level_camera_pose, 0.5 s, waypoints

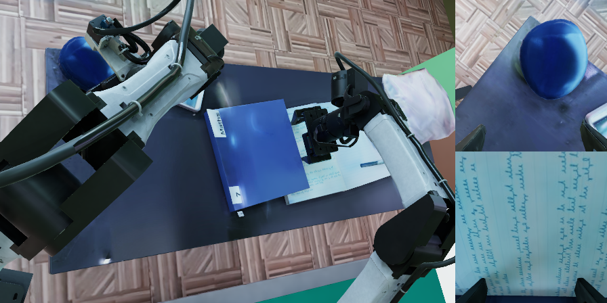R 596 698 303, 13 99 5, 29 1 -96, 80. L 137 644 304, -27 93 26, 67 -1 74, 91. Camera 726, 47 83 29, 87 -50 0
R649674326513599505529501404080 L534661326473593526567499574091

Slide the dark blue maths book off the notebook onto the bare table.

R629677316505600502527501404080
